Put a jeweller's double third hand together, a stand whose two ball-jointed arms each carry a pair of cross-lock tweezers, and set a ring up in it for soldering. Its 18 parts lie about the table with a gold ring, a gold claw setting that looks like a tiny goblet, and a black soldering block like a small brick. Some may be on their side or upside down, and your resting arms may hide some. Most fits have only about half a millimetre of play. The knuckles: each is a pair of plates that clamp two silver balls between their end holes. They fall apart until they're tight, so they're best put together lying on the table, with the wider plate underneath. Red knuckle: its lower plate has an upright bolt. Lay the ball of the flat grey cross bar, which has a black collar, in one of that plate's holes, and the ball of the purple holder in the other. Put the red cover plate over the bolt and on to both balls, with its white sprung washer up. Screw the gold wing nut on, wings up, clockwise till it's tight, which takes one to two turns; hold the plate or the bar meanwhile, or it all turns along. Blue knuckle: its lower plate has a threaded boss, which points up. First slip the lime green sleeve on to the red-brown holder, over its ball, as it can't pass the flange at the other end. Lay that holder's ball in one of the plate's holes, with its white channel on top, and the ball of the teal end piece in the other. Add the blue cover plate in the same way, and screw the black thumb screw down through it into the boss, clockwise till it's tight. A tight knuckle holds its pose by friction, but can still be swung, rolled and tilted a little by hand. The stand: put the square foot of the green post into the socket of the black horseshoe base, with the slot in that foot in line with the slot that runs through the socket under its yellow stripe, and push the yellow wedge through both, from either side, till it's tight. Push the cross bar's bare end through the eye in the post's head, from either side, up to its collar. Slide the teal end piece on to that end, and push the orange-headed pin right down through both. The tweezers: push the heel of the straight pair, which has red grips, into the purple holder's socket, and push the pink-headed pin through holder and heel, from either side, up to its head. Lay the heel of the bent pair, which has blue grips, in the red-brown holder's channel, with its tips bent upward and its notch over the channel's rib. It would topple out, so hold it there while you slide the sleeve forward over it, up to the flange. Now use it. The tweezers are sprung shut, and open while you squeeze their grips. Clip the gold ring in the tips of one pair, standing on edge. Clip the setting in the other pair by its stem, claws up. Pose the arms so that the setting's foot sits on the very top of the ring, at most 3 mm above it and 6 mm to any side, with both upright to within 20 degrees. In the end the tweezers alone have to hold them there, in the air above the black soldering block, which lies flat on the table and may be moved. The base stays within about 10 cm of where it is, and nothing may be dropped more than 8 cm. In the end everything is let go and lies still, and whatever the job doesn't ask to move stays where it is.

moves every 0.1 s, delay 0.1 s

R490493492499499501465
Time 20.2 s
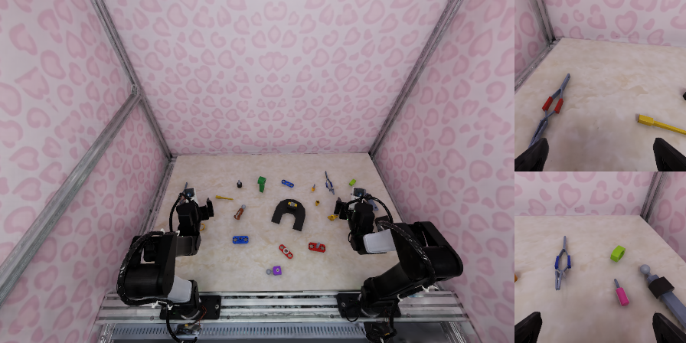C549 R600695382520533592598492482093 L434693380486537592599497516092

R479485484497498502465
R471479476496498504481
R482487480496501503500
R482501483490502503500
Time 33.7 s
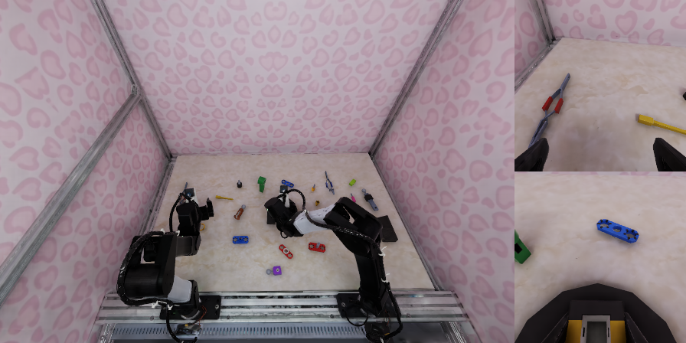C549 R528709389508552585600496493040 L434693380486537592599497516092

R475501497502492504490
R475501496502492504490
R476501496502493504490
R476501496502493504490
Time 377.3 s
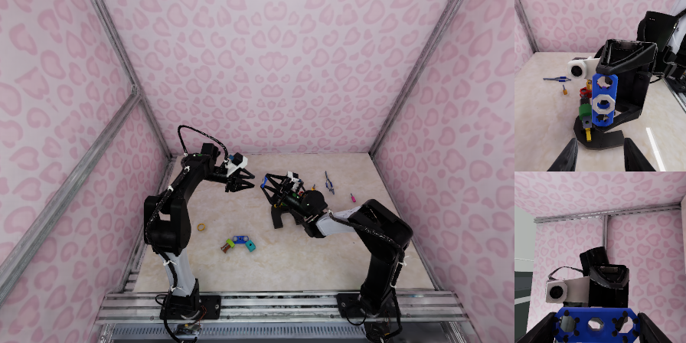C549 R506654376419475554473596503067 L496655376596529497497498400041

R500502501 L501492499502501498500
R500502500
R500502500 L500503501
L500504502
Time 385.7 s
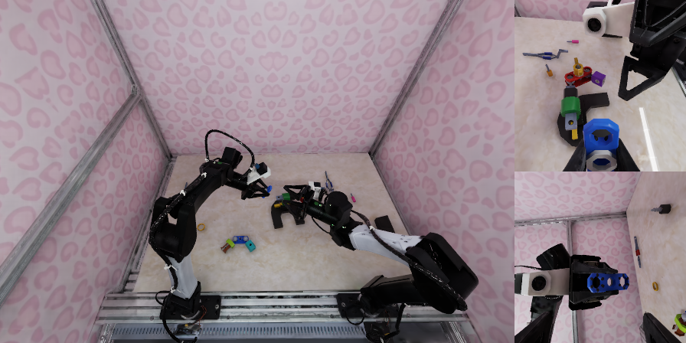C549 R524662365418509557503599488077 L510668371586551496501491400024

R509520498492501481500 L490525481500498519490
R512519498491501480500 L487528479500498521490
R514523496490501477500 L483531479500498523490
R512519498492501481500 L484525480500498519490
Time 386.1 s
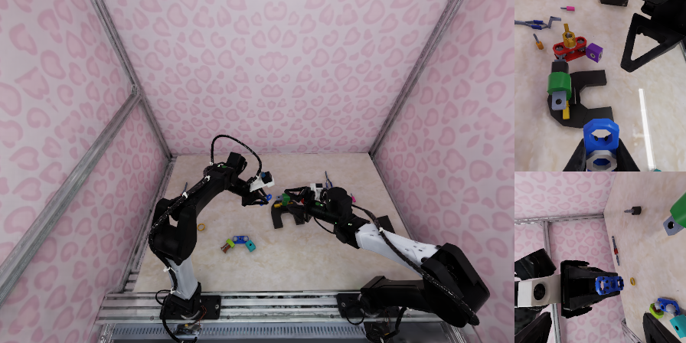C549 R527666363421527554519596480077 L508677367575566496504489401024

R514519496492502479500 L481526478501499521490
R516522494490502477500 L478527477501499523490
R513517496492502480500 L481520480501500519490
R516516495492501479500 L478521478501501521490
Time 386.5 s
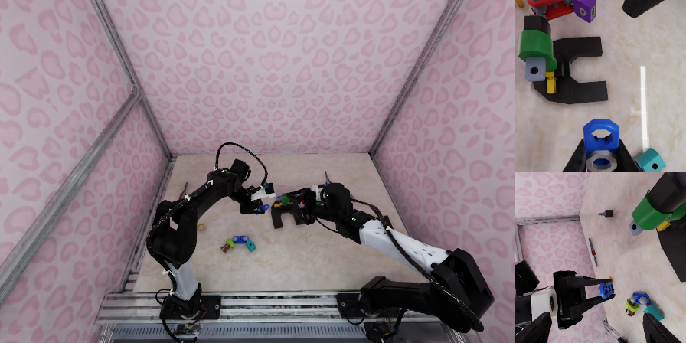C549 R530670362427544552534590472077 L504686362561579496507489401024

R519520494491502477500 L473524477502501523490
R521521492490502474500 L466527472502501527490
R523523491489502472500 L463527470502502529490
R524526489488501470500 L460523473503503530490
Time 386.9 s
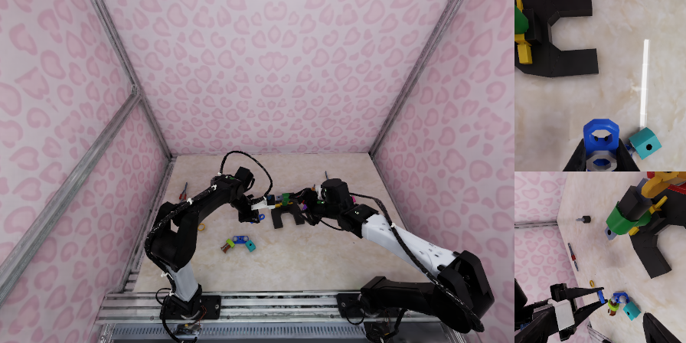C549 R535672360437560549548580465077 L499694356543590496508491401024

R525530488486501470500 L458520475503504530490
R521526490489500475500 L466513481503503523490
R520523490490500477500 L467509482503503521490
R518520490491500479500 L469507484503503519490
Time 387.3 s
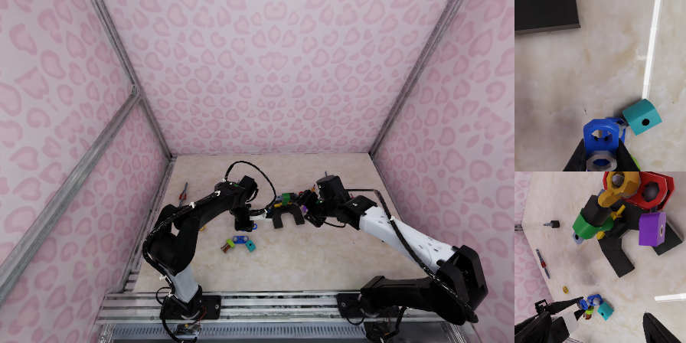C549 R540677358451576543563565456077 L490701351520598497507496400024

R516517492492500480500 L470506483503504519490
R515514493493500482500 L473505484502503516490
R515513494493500483500 L479506487501503512490
R514512494494500485500 L483506490501502508490
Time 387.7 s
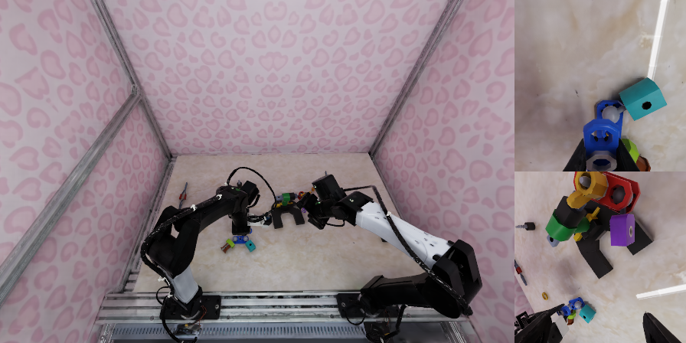C549 R543680356462584538570553452077 L485703348506600499505499400024

R513511494494500485500 L487507492501502506490
R512511494495499486500 L490507493501502505490
R511510495495499486500 L492507494501502504490
R511509496495499486500 L493508494501502504490
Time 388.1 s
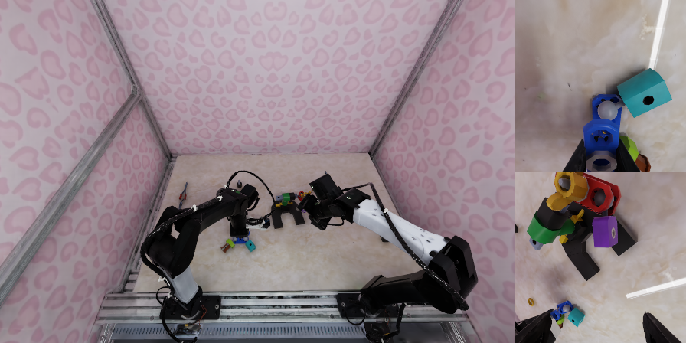C549 R545682355470589535574545450077 L483706347503600499505499400024

R510508496495499488500 L493508494500502504490
R509507497496499490500 L493506494500502503490
R508506497497499491500 L493504494500502503490
R506505497498499492500 L492504493499502504490
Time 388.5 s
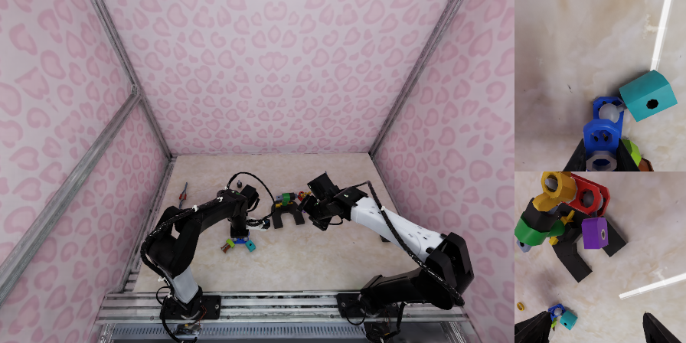C549 R546683354474591532576540448077 L483707347503600501505500400024

R505504498498499493500 L492503493499501504490
R505504498498499494500 L492503493499501504490
R505504499498499494500 L494503493499501503490
R504503499498499495500 L496501495
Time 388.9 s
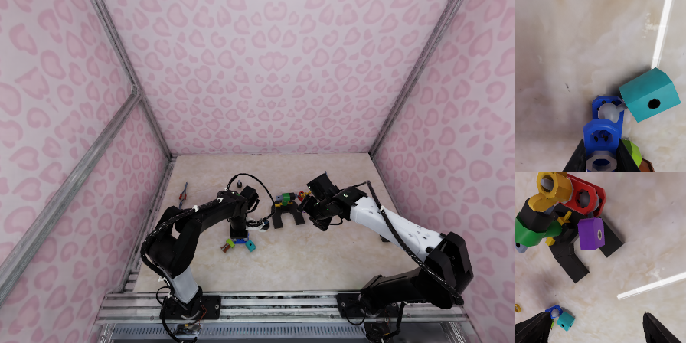C549 R547683354476592532577538448077 L482708347501600500504500400024

R503502499499499496500 L498499497
R502501499 L499498498
L499498499
L499498499
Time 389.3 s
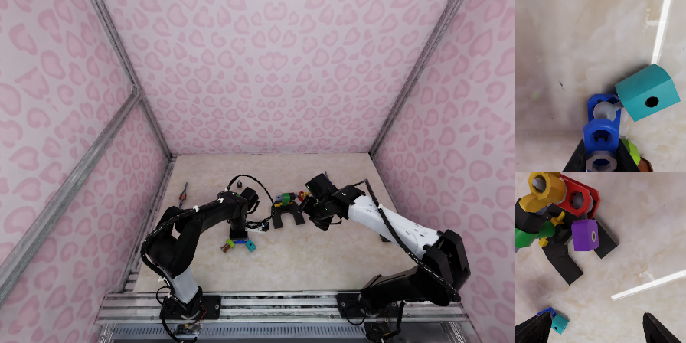C549 R548684354480593530579534448077 L481708346500600500503500400024

L500498499
L500498500
hold
hold
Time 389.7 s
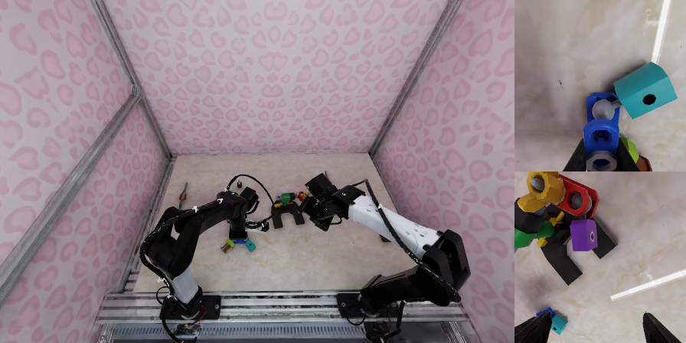C549 R548684354480593530579533449077 L481708346500600500503500400024

hold
L500503500
L500506500499500500490
L500509500
L501508501
L501510502
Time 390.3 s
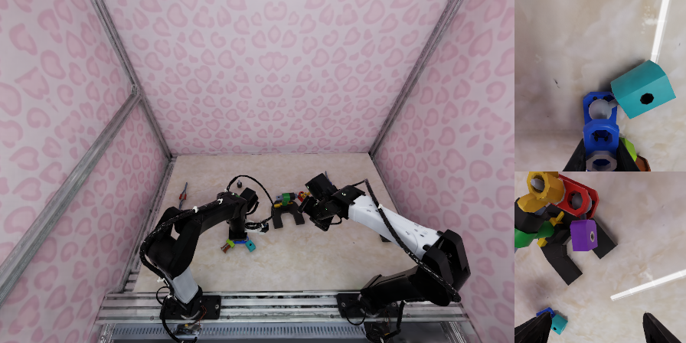C549 R548684354480593530579533449077 L481709345499600499503499400024

L501511503
L501511503
L501510503
L501509503
